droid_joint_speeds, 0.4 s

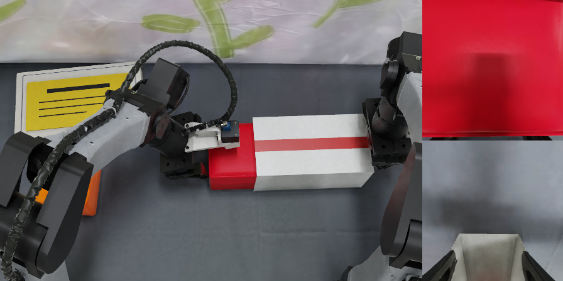R joints -15 98 66 -57 5 75, 285 -318 73, -1 -8 -100, -100 0 1, 74. L joints -27 106 62 -33 27 60, 286 -4 42, -3 -49 -87, -100 2 2, 64. Camera -61 -6 954, 39 -2 -92, -4 -100 0

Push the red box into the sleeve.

[0.00, 0.00, 0.00, 0.00, 0.00, 0.00, 0.20, 0.00, 0.00, 0.00, 0.01, 0.00, 0.00, 0.31]
